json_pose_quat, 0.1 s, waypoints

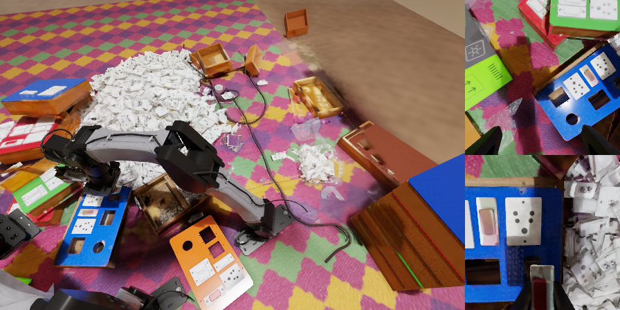R 352 157 96, 19 19 -96, 82 -57 5, 23. L 241 337 216, 38 15 -91, 34 -94 -1, 82. Camera -108 3 707, 47 -32 -82, -55 -83 0
{"right": {"position": [0.352, 0.157, 0.096], "rotation": [0.040, -0.876, -0.463, -0.129], "gripper": 0.023}, "left": {"position": [0.241, 0.337, 0.216], "rotation": [0.040, -0.963, -0.170, -0.205], "gripper": 0.082}}

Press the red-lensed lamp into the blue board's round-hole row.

{"right": {"position": [0.355, 0.159, 0.089], "rotation": [0.025, -0.879, -0.457, -0.137], "gripper": 0.007}, "left": {"position": [0.242, 0.338, 0.216], "rotation": [0.038, -0.962, -0.173, -0.206]}}
